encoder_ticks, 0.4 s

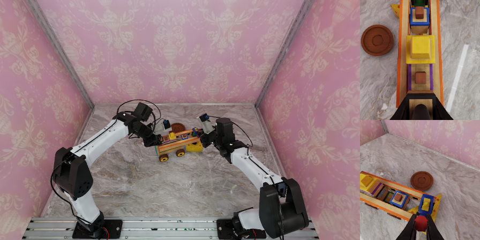R joints 15 79 51 -4 -20 -11, 384 -146 183, 68 53 -51, 61 -79 -1, 14. L joints -28 104 92 -55 20 39, 351 55 158, 16 -47 -87, -95 -32 0, 31. Camera -114 -57 872, 64 1 -77, 0 -100 -1
2218,2952,2626,2006,1822,1917,14,1729,3234,3090,1428,2273,2496,31

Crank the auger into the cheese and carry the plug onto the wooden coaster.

2236,2956,2628,2011,1827,1920,0,1732,3231,3078,1424,2274,2506,25
